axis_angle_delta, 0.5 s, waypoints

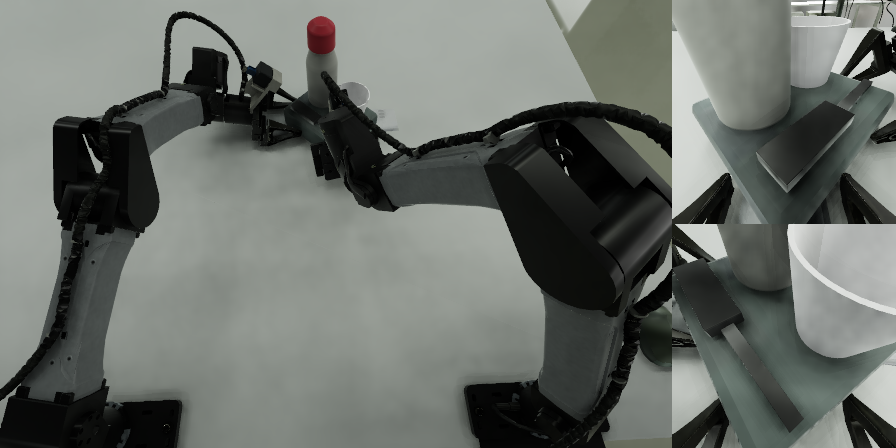R 477 -46 25, 79 11 -60, 18 -98 7, 84. L 558 48 22, 3 -97 -24, -100 -3 -1, 80. Camera 54 -5 554, 43 -4 -90, -4 -100 2

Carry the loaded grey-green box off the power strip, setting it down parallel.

right position: -0.6 2.2 3.8; rotation: 0.36 -0.50 0.79 4.0; gripper: 8.1
left position: -2.8 -1.4 3.1; rotation: -0.62 -0.42 -0.66 3.9; gripper: 7.7
